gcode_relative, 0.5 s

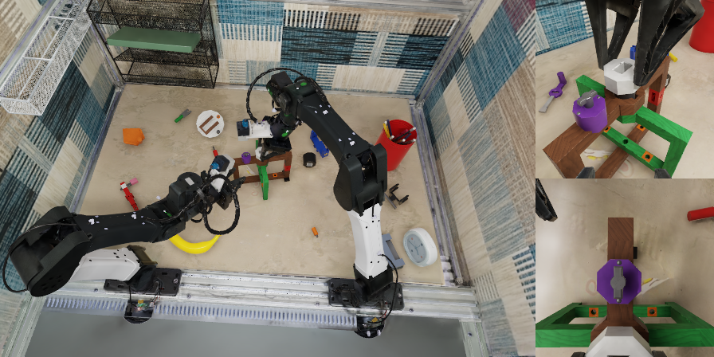R 347 1 167, -12 46 -88, 98 22 -1, 36. L 266 67 156, 73 -62 -28, -65 -76 1, 34. Camera -184 -28 946, 49 1 -87, 6 -100 2

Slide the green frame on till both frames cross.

T1 G91 G1 X0.3 Y-0.4 Z-0.9 A0.0 B0.0 C0.0 S0.0
T2 G91 G1 X0.0 Y0.0 Z0.0 A0.0 B0.0 C0.0 S34.0
